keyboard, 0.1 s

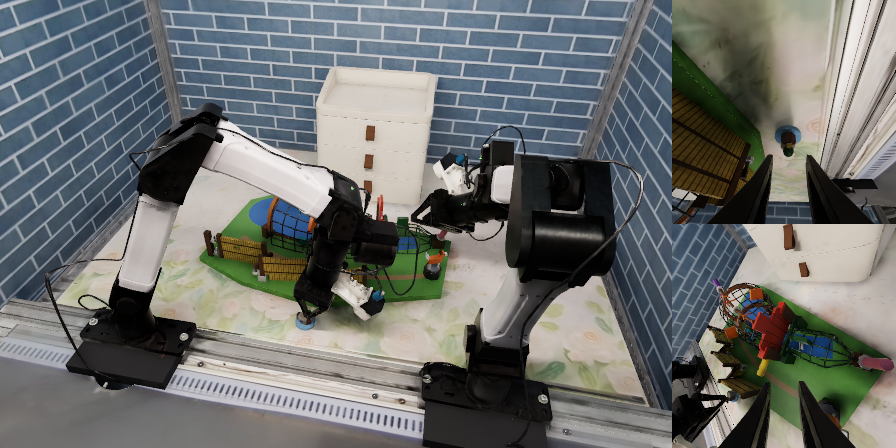R 173 564 741, -60 60 52, 79 51 33, 28. L -42 646 584, -22 97 8, -34 0 -94, 35. Camera 704, 0 62 79, 100 0 0

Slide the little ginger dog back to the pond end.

R> d7 f1 i1 q6 l4 L> x1
